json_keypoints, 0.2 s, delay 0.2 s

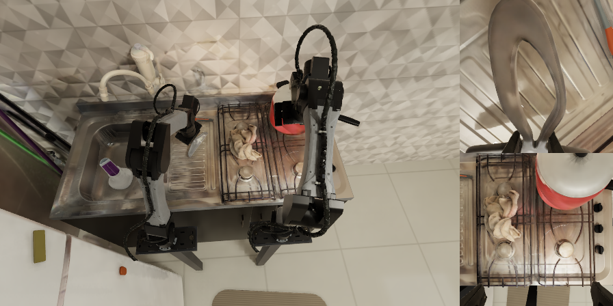R 274 -237 344, 45 2 -89, 1 -100 -2, 93. L 420 122 64, 30 6 -95, 78 -59 21, 25. Camera -186 -29 945, 50 -1 -86, -6 -100 -2
{"right": {"points": [219.6, -239.6, 451.5, 273.4, -180.6, 345.6, 274.2, -293.7, 343.4]}, "left": {"points": [384.0, 114.6, 178.1, 437.6, 108.3, 68.5, 402.1, 135.1, 59.0]}}

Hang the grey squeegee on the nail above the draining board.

{"right": {"points": [219.5, -239.5, 451.5, 273.3, -180.4, 345.6, 274.1, -293.6, 343.4]}, "left": {"points": [406.6, 95.6, 208.5, 485.2, 101.8, 117.6, 474.8, 117.9, 111.9]}}
